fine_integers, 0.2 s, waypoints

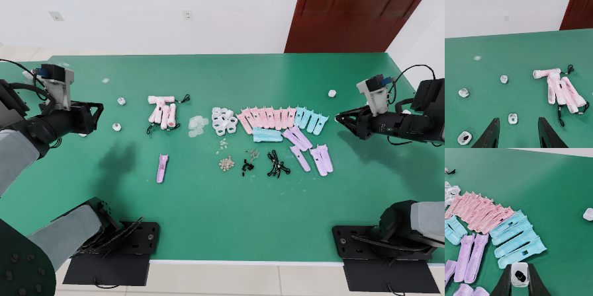R 321 -286 78, 65 55 -52, 57 -81 -13, 18. L 292 398 146, 88 -11 -45, -12 -99 0, 43. Camera -68 43 522, 53 3 -85, 2 -100 -2
32069,-28567,7762,-23472,-6547,-12430,1820,29238,39778,14612,26206,-1574,16054,4281

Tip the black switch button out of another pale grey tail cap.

31007,-25588,8762,-23547,-9835,-11411,1522,29199,39725,14695,26085,-1544,16139,4252
